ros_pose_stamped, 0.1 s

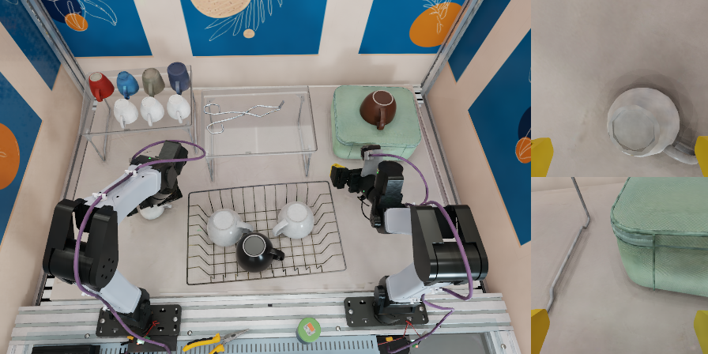R 381 -265 82, 87 25 -42, 19 -97 -17, 93. L 299 304 74, 20 48 -85, 51 -80 -32, 92. Camera -144 2 964, 49 -2 -87, -4 -100 0
right_pose: {position: {x: 0.3812, y: -0.2651, z: 0.0823}, orientation: {x: -0.841, y: -0.036, z: -0.525, w: 0.124}}
right_gripper: {position: 0.0930}
left_pose: {position: {x: 0.2989, y: 0.3044, z: 0.0741}, orientation: {x: -0.933, y: -0.236, z: -0.163, w: 0.215}}
left_gripper: {position: 0.0921}

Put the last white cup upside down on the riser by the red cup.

right_pose: {position: {x: 0.3812, y: -0.2651, z: 0.0824}, orientation: {x: -0.841, y: -0.036, z: -0.526, w: 0.124}}
left_pose: {position: {x: 0.3056, y: 0.3090, z: 0.0741}, orientation: {x: -0.841, y: -0.405, z: -0.293, w: 0.209}}
left_gripper: {position: 0.0925}
